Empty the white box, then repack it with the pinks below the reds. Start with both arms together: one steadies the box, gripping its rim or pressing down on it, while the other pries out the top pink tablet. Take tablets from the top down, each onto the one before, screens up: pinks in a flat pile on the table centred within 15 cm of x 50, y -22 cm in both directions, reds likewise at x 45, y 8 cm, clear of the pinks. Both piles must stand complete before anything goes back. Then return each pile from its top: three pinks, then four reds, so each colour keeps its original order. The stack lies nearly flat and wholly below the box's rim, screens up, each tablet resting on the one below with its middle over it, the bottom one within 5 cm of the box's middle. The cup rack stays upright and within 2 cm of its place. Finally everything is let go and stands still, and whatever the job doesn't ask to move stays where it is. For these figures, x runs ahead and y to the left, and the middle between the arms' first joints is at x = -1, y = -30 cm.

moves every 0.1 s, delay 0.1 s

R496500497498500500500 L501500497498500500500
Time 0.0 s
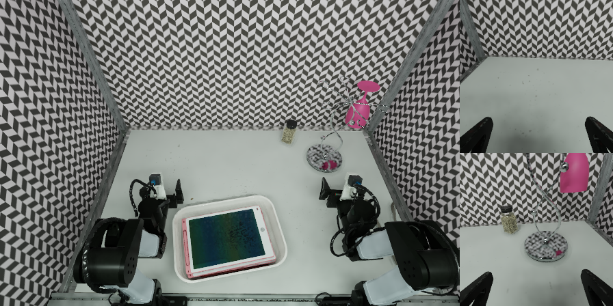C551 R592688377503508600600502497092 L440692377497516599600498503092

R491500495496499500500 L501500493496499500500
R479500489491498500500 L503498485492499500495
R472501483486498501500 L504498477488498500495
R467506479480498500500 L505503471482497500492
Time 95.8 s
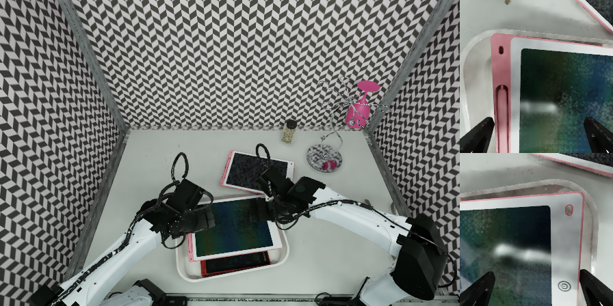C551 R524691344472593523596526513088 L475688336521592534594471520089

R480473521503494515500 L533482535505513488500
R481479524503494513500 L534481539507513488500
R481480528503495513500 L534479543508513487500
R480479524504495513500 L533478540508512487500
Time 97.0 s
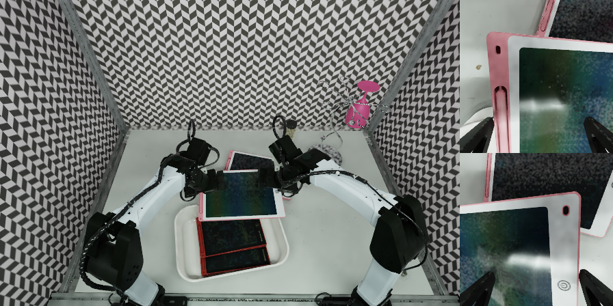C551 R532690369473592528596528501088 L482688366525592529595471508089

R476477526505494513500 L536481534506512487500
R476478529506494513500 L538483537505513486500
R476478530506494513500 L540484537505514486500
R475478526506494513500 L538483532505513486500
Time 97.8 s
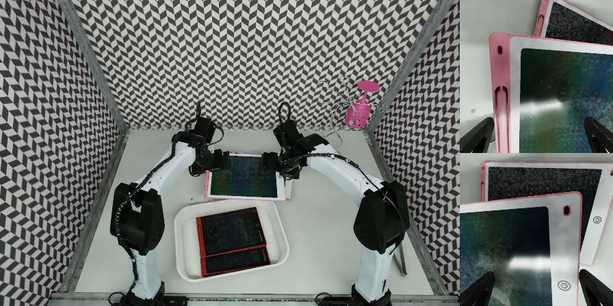C551 R536690386476592531596527493088 L487688388528591530596471501089

R474478531507494513500 L545488529502515486500
R472477529507494513500 L543486525502514486500
R474482527507494513500 L545494521501515486500
R475487523507494512500 L548500515499516486500
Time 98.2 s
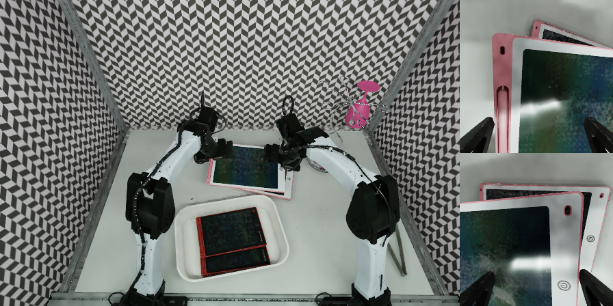C551 R539691395477592533595528489088 L489687399529591531596471497089

R480496523507496512500 L553510516500517487500
R483503522508497511500 L557520512499518487500
R485510518509497511500 L558528503498518488500
R487516515509498510500 L560529501500518488500
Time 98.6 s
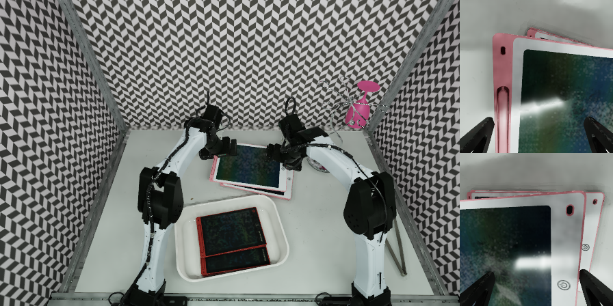C551 R542696398479592532595527485088 L493694406530591527595471492089

R483508515509498511500 L556517498501516488500
R482502518511498511500 L555516500502515488500
R481499521512498511500 L552516501503515488500
R479497520512497511500 L550514501503514488500
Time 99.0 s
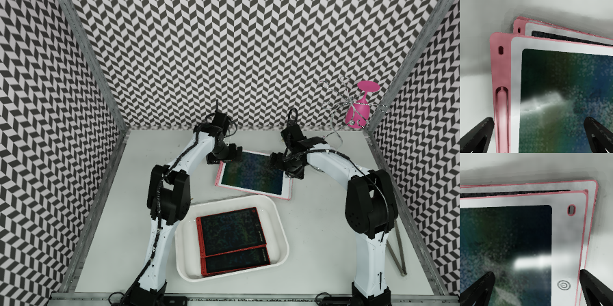C551 R547707397482594531595524481088 L499704407530593523595472487089

R477497520511497510500 L548514499503513489500
R475496520511496510500 L546512498503512490500
R474498519511496510500 L544512497502511491500
R472496517510496511500 L542511494501511491500
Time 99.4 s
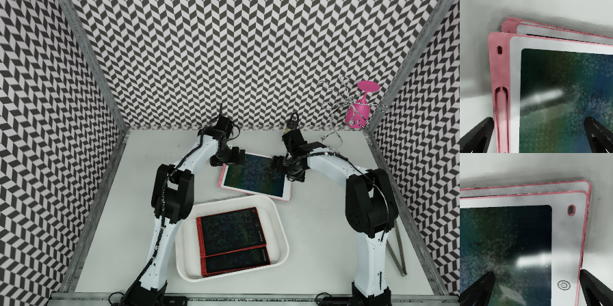C551 R550712397485593532595523479088 L501710408531592524595473484089

R471495517509495511500 L541512493501511492500
R470493517509495511500 L539508494502510492500
R470495516509494511500 L539508494502510492500
R470498515508494511500 L539510493502510492500
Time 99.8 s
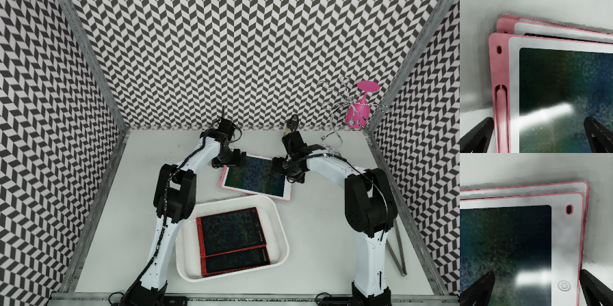C551 R550714398486593534595522479088 L502713409529593524595475483089

R470498514507494511500 L539509492501510492500
R469501512507494510500 L539511492500510492500
R469503511506494510500 L538512491500510492500
R469503510506494510500 L538512491500510491500
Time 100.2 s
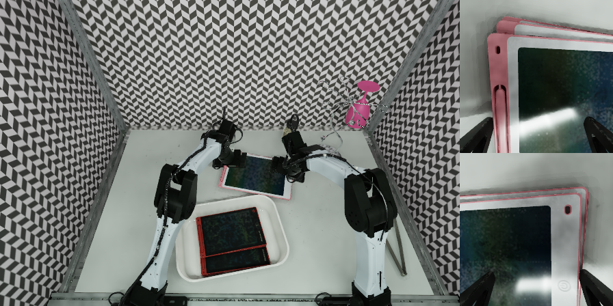C551 R550714399487592536595522479088 L502714409527593525596477482089

R469503509505493510500 L538511490499510491500
R469503507504493510500 L538509489498510491500
R469503506503493510500 L538508489498510491500
R469503506503493510500 L537508489498510491500
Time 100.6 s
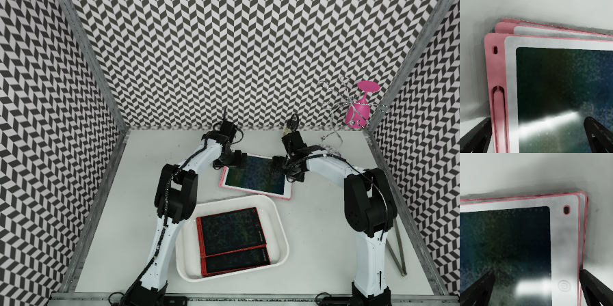C551 R550714400487592538595522479088 L502715410527593526596477482089

R469503506503493510500 L538508489498510491500
R469503506503493510500 L538508489498510491500
R469503506503493510500 L537508489498510491500
R473503505503494510500 L533508490498509492500
R478504504502494508500 L528508492498508492500
R489505502501496506500 L517506495498507495500
R500506500500497503500 L506505499499505497500
R510499497499499501500 L495497501499503499500
R519493494498500499500 L485489504499502501500
R516481490497498498500 L482475499499500502500
R513468486496497497500 L478461497501499502500
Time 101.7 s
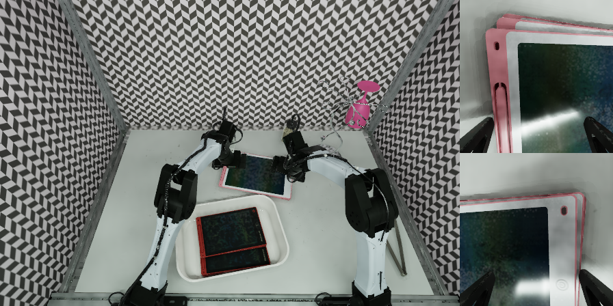C551 R552714400487592537595522478088 L501714409526593525596478481089

R496452484499494497500 L475453485501497503500
R483437485503492497500 L475442475503497503500
R475438483505490498500 L474445468504495503500
R474448478503489497500 L475455466503494502500
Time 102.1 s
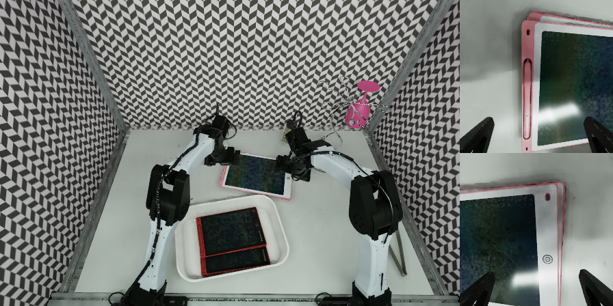C551 R553707395490594532596517479088 L493704404522594525597482484089

R480461477502491497500 L476470469502493502500
R484470475501491497492 L479483468501493502492
R484473473502491498492 L480489466501492502492
R484474473503491499493 L483488468502492501493
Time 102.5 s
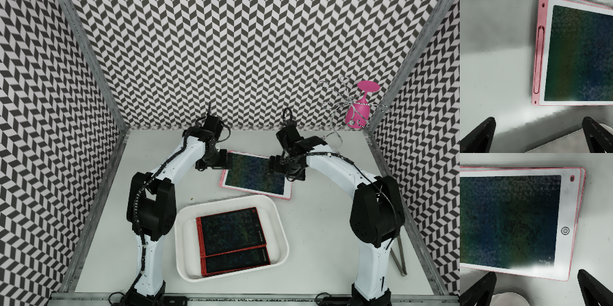C551 R545699388490595530598514487083 L486695392517595526598485489084

R485480470502491500487 L488486469504492500487
R486485468502491500488 L491487469505492499488
R486489467502491500494 L491492465504492499494
R485489468502491500489 L493494464503492499489
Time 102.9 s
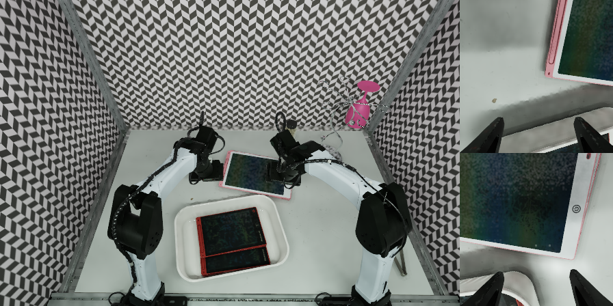C551 R541696378490595528599512495069 L480694378512596526599488497069

R483487470503491501492 L494494464503492498492
R483487472503492502494 L493494464503492498494
R488487481504495502500 L496494477503494498500
R488487482504495503492 L496495477503493499492
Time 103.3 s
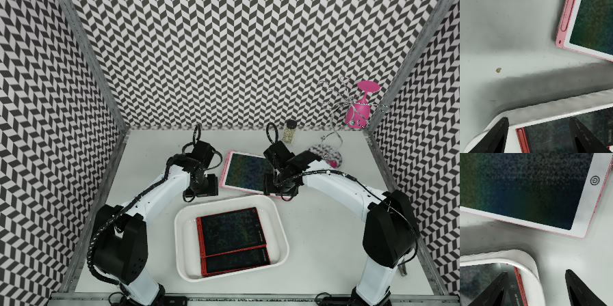C551 R536697367489596526599510503059 L477694364510596527599488504059

R487488480504495503489 L495497473503493499489
R485489475503494503492 L492500462501492500492
R487488481504495503500 L494497473502494499500
R487489482504495503489 L493497474502493499490
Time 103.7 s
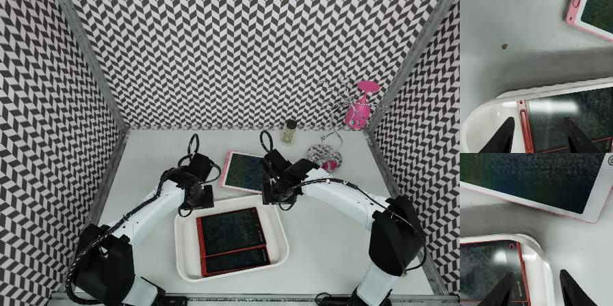C551 R533697359488596525599510510048 L475694354509596528599488509048

R487492481503495503492 L491503469500493500492
R485493478503495503494 L490506462499493501495
R484502478503495503494 L491512464500493500494
R487508483503496504494 L492518471500493500494
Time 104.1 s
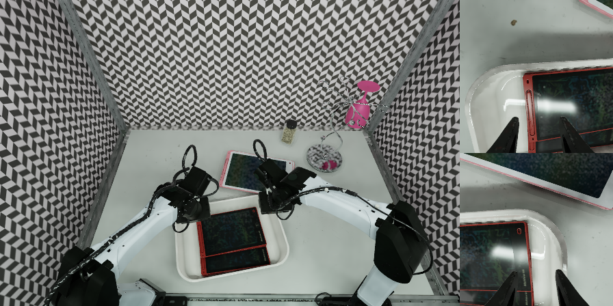C551 R529698352488596523598509515038 L472695344508595529598488514038

R490509489503497504500 L493520478499494501500
R491508497504498504500 L497519491501495500500
R490505502505499505500 L501516499502497499500
R491506503505499505500 L502515503503498499500
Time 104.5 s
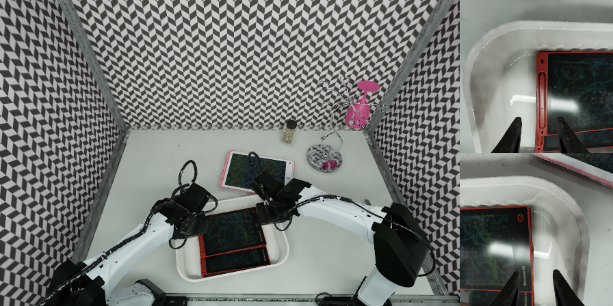C551 R528705346488597522598508518034 L469702335504596527598490519034

R492506503504500505500 L503512504503499499500
R492504503504500504500 L503509505503499499500
R492501504503499504500 L503507504503499499500
R492501503503499503500 L503507504
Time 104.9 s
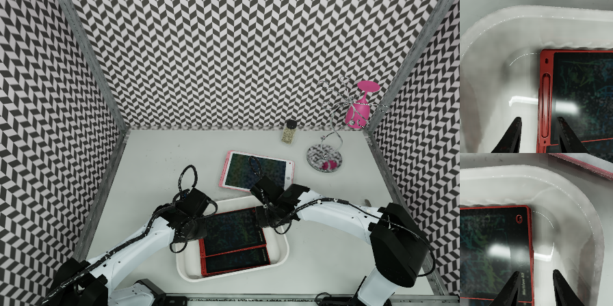C551 R528708346486596524598509518034 L469706335504596528597490520034

R494503503502499503500 L503507503
R495506502 L502508503
R496508501 L502509503
R495505502 L502507503
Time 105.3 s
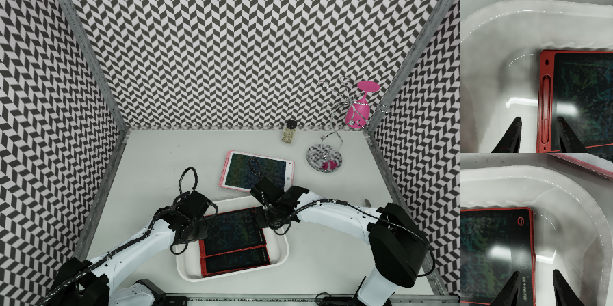C551 R527710347485596525598510519034 L469708335505596529597489521034

R495502502 L502504503
R494499502 L502502503
R495499502 L501502502
R496499501 L501502502
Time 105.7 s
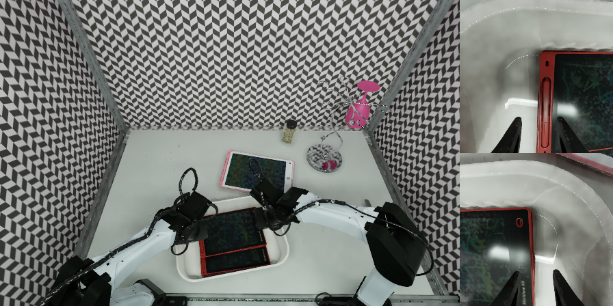C551 R527711347485596525598510519034 L470709336505595530597488521034

R496499501 L501502501
R496499501 L501502501
R496499501 L501502501
R496499501 L501502501
R496499501 L501502501
R496500500 L500502501
R497500500
R498500499
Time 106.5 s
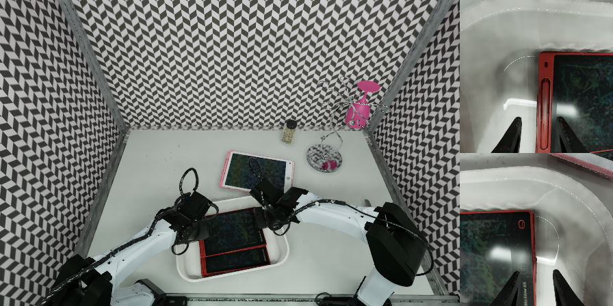C551 R527710347484595526598511519034 L470709336505595530597489521034

hold
R499500498
R499501498
hold
hold
hold
R499500498
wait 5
R498501499 L501501500
R498503499 L501503500
R497508499 L501507499
R497512499 L501510499
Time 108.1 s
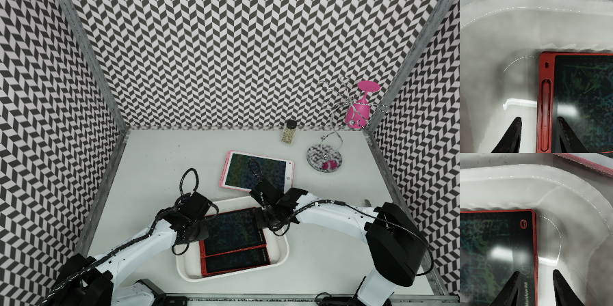C551 R526711347484595526597511519034 L470710336505595530597489521034

R496516499 L503512499
R495516499 L504512500
R492512500 L507509502
R491509500 L509505504502500498500
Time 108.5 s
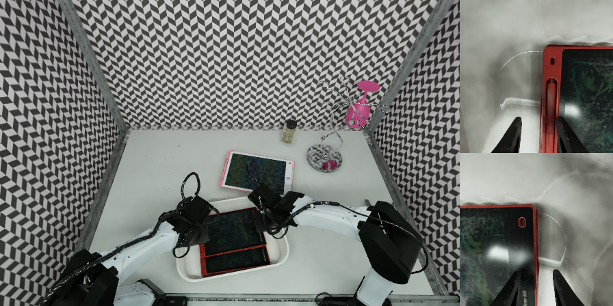C551 R525715346484595525597511520034 L470714335504596529597490520034

R490509499500501501500 L512503505
R489508498 L513502504500500497500
R487506497499500501500 L516500504500500496500
R484505497498500502500 L519499504500500495500
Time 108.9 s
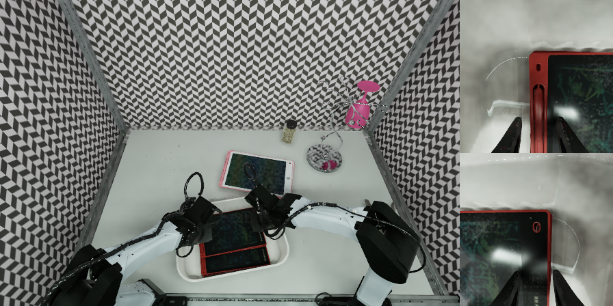C551 R522715347481594528597513521033 L473714337505595532597488519034

R481502497498499505500 L523495506501501492500
R475499497498498509500 L525492508502502489500
R470495497498496512500 L529488510503503486500
R466492497498495515500 L533485512504504483500
